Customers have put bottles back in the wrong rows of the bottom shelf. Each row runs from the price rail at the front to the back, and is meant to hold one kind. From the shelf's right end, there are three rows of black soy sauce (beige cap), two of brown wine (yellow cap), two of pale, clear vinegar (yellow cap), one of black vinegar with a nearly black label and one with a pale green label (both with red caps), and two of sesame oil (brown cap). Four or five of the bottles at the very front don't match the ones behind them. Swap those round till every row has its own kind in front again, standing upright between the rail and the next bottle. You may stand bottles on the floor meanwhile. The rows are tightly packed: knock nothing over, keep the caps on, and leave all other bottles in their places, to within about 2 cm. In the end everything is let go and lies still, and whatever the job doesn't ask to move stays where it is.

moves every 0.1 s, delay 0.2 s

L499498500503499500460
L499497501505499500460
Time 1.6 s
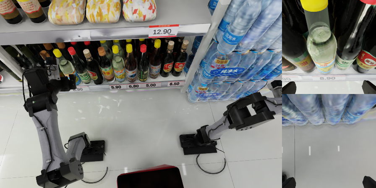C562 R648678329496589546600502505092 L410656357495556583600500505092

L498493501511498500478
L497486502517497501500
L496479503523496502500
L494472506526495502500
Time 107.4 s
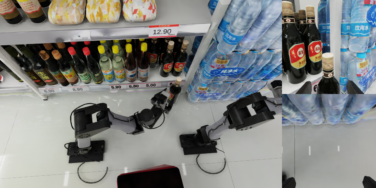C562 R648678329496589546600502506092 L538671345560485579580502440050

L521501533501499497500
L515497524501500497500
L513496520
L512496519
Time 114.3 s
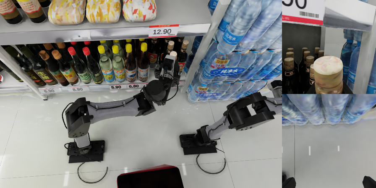C562 R648678329496589546600502506092 L532626362532477592593491465029

L481540531494487515490
L491539540495489514490
L500537542496491512490
L511537540496495512490
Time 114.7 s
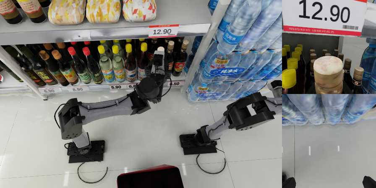C562 R648678329496589546600502506092 L520625367516479597598492482029

L522537540496497512490
L526537541496498511490
L524537543495498511490
L520540543495498511490
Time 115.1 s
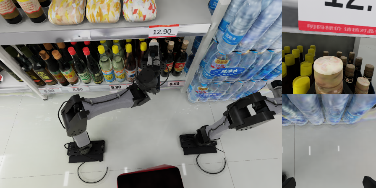C562 R648678329496589546600502506092 L515626377504480598600492494029

L517542543495497511490
L518550532494499512490
L521555523494501512490
L521554517493503513490
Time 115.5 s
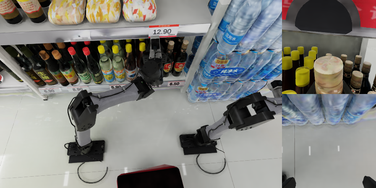C562 R648678329496589546600502506092 L515627387497479598600491501029

L521559517493503513490
L521563516493503513490
L521567516493503514490
L522566516492503514490
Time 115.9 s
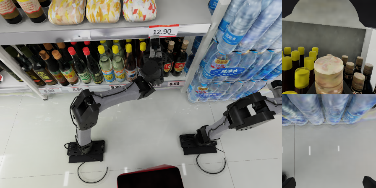C562 R648678329496589546600502506092 L515627387496478598599490502029

L522563515492504514490
L522563515492504515490
L522566515492504515490
L522568515492504515490
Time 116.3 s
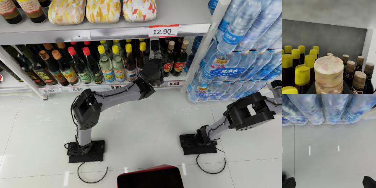C562 R648678329496589546600502506092 L514629388495478597599489502029

L522568514491504515490
L522564514492504515490
L521559513492504514490
L519555512493504513490
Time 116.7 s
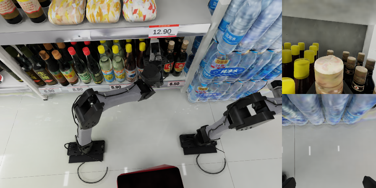C562 R648678329496589546600502506092 L515633388496478598599490502029

L519553512493504513490
L519553512493504513490
L519552512493504513490
L518549511493504513490
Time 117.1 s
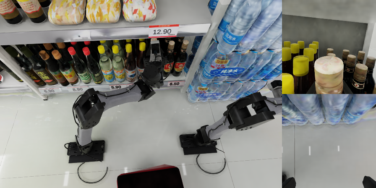C562 R648678329496589546600502506092 L515634388496478598600490502029

L515538509494503511490
L510520504496503507490
L506505500498502503490
L505505499498501503490
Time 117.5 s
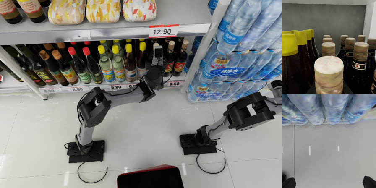C562 R648678329496589546600502506092 L518646391499483599600499501029

L504505500498501503490
L503505500498500503490
L503505499498500503490
L502505500498500502490
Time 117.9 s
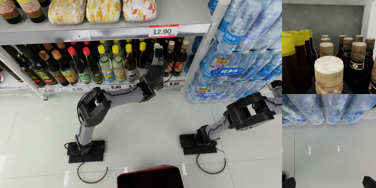C562 R648678329496589546600502506092 L519646391501483599600500499029

L501505500498499502490
L500505501
L499505501
L499505500
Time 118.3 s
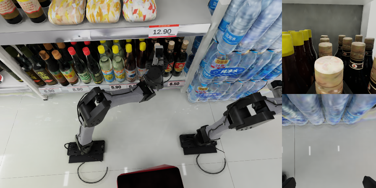C562 R648678329496589546600502506092 L519646392501483599600500499029

L499505500
L499504500
L499504500
L499505500
L499504500
L499504500499499502522
L499504500499499502522
L499504500499499502520
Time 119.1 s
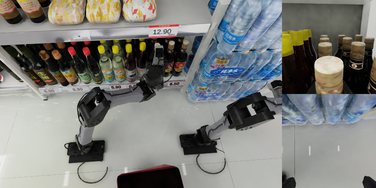C562 R648678329496589546600502506092 L519646392501483599600500499030

L499505500
L499505500
L500504500
L500504500
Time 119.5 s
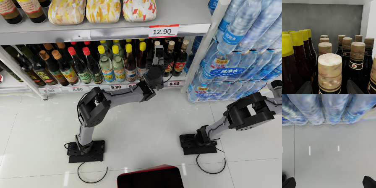C562 R648678329496589546600502506092 L519646392501483599600500499050

L500504500
L500502491
L501501482
L502500468
L500494460
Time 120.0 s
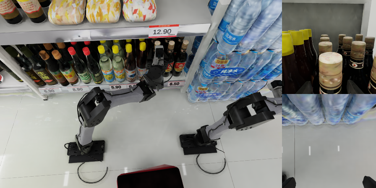C562 R648678329496589546600502506092 L520647391501484599600501499050

L495487468
L492483472503498496500
L490485477503498496500
L490489477502498497500
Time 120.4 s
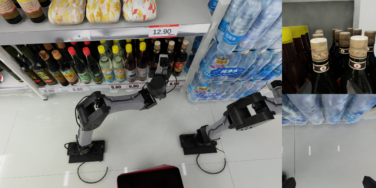C562 R648678329496589546600502506092 L523648380504486599600505497050

L493489477502499497500
L493489485502499497500
L493490488502498497500
L492491490501498497500
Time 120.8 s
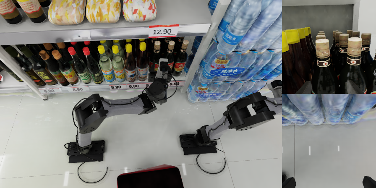C562 R648678329496589546600502506092 L522647373503486599600504498050

L494492488501499497500
L495492488
L494492488
L494493489
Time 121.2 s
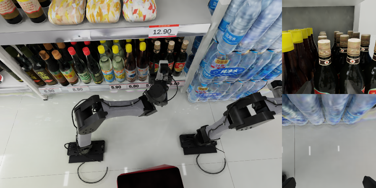C562 R648678329496589546600502506092 L522646370501486599600503499050

L494493491
L494493494
L494493496
L494493497
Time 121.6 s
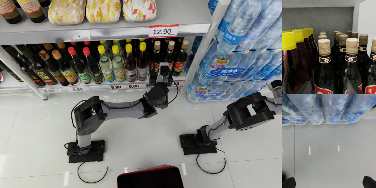C562 R648678329496589546600502506092 L522646368501486599600503499050

L494493497
L495493497
L496494498
L498496498
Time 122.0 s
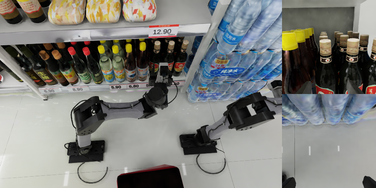C562 R648678329496589546600502506092 L521645367501485599600502500050

hold
hold
hold
hold
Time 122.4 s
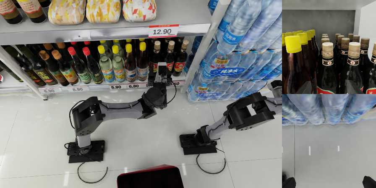C562 R648678329496589546600502506092 L521644367500484599600500500050

hold
hold
hold
hold
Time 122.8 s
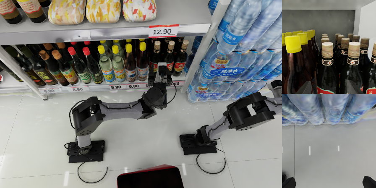C562 R648678329496589546600502506092 L521644367500484599600500500050

hold
hold
hold
hold
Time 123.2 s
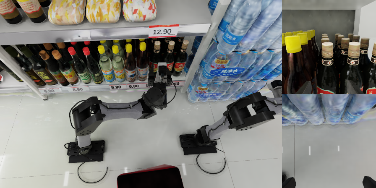C562 R648678329496589546600502506092 L521644367500484599600500500050

hold
hold
hold
hold
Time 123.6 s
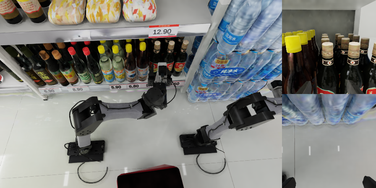C562 R648678329496589546600502506092 L521644367500484599600500500050

done
